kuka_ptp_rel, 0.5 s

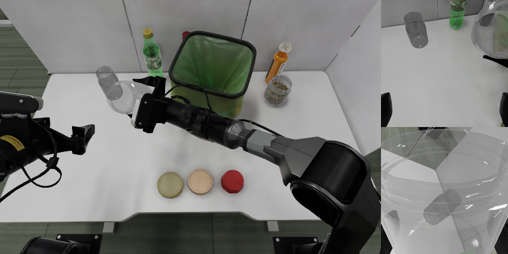R joints 49 115 -80 -30 -18 -15, 367 156 247, 50 83 -24, 74 -27 62, 83. L joints -9 43 -49 -1 49 1, 239 269 311, 74 -12 -66, -17 -99 0, 99. Camera 0 -3 722, 50 2 -86, 1 -100 -1

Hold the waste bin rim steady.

R: PTP_REL {A1 2.93, A2 18.03, A3 -0.80, A4 13.56, A5 -13.61, A6 12.74}
R: GRIP(42.2)
L: PTP_REL {A1 0.15, A2 -0.06, A3 -0.26, A4 -0.15, A5 0.31, A6 0.19}
L: GRIP(99.4)
